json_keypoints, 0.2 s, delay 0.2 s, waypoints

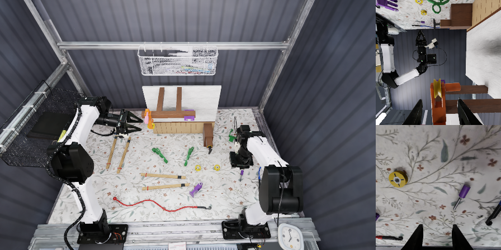R 257 -301 92, 0 5 -100, -8 -100 -5, 34. L 375 151 288, 0 -95 -31, 100 -1 3, 40. Camera -131 -53 891, 64 -2 -77, -2 -100 0
{"right": {"points": [257.6, -307.2, 211.7, 259.2, -274.4, 93.2, 254.9, -328.0, 90.5]}, "left": {"points": [375.3, 264.8, 325.0, 405.0, 150.2, 288.9, 344.6, 151.0, 287.2]}}

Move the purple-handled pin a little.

{"right": {"points": [292.9, -365.6, 179.8, 284.2, -333.2, 61.6, 263.4, -381.9, 61.7]}, "left": {"points": [374.8, 263.9, 325.0, 404.9, 149.3, 289.0, 344.0, 150.0, 287.5]}}
